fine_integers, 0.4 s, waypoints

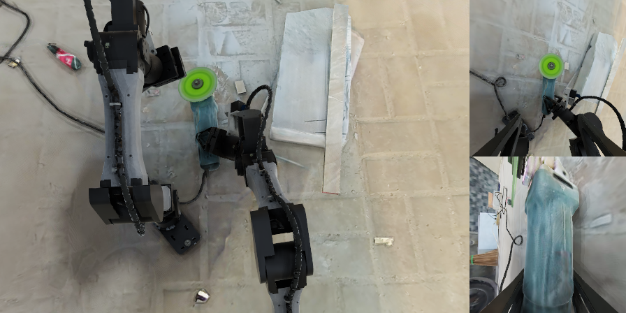R 206 306 46, -22 78 -58, 53 -40 -74, 56. L 177 393 281, 38 15 -91, 85 -44 28, 78. Camera -17 -65 1064, 23 27 -94, 76 -65 0
20632,30559,4579,-20635,-7445,-766,5633,17704,39264,28124,25210,16172,6316,7848

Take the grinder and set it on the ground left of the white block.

20696,32146,3622,-19437,-7949,-1458,1531,17089,40051,26393,25746,16286,5286,7868
